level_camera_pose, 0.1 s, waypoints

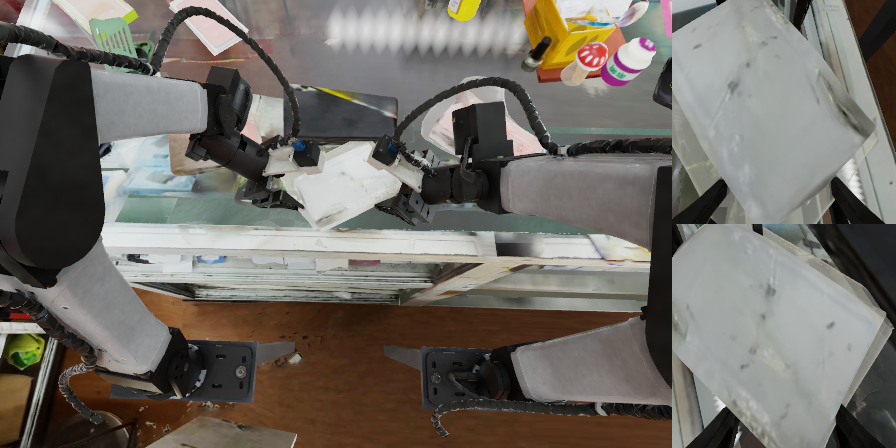R 88 549 242, -63 74 26, 39 1 92, 66. L -64 549 245, 68 72 -14, -16 -4 -99, 67. Camera 565, -1 95 31, 100 1 0
R522637310437574526539501592066 L484637311568572486484496401067

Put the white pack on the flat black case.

R516625310430567523532501595061 L488626312572568486482499402062
